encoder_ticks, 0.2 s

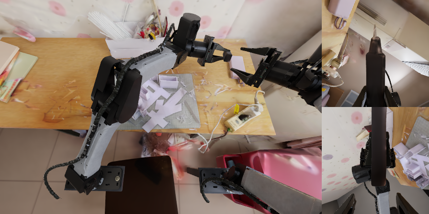R joints -24 78 54 -16 -65 81, 358 -242 980, 66 70 -26, -50 15 -85, 62. L joints -36 144 120 7 55 -108, 444 -238 922, -3 -99 -16, 51 -15 84, 25. Camera 56 -1 1291, 40 1 -92, 2 -100 -1
1774,2934,2665,1867,1306,2967,62,1642,3682,3415,2131,2674,822,25

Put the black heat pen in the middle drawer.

1810,2960,2639,1975,1362,3037,62,1642,3682,3415,2131,2674,822,0
